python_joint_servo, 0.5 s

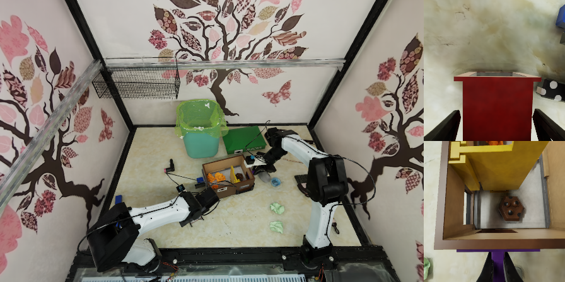R joints 12 116 91 -68 -33 -93, 347 -141 95, -15 53 -84, 97 25 -1, 11. L joints -53 81 42 -44 -21 -82, 187 157 43, 35 14 -92, 49 -87 5, 85. Camera -124 62 889, 64 0 -76, -2 -100 -1
right.servo_j([0.206, 2.018, 1.590, -1.184, -0.574, -1.631])
right.gripper.move(0.011)
left.servo_j([-0.925, 1.415, 0.725, -0.772, -0.366, -1.427])
left.gripper.move(0.085)

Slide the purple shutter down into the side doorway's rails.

right.servo_j([0.206, 1.978, 1.637, -1.250, -0.573, -1.632])
right.gripper.move(0.000)
left.servo_j([-0.880, 1.230, 0.871, -1.025, -0.370, -1.239])
left.gripper.move(0.086)
